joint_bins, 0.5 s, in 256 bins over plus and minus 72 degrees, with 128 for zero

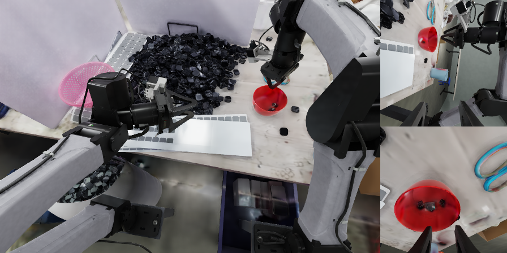R joints 9 133 129 -85 9 -41, 451 -185 109, 2 -14 -99, 76 -65 11, 31. L joints -5 66 31 7 57 -67, 279 65 188, 39 -88 -27, 13 -24 96, 44. Camera 56 5 553, 43 13 -90, 13 -99 -8

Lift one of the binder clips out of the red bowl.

126 120 94 145 124 117 89 128 128 128 128 128 128 123
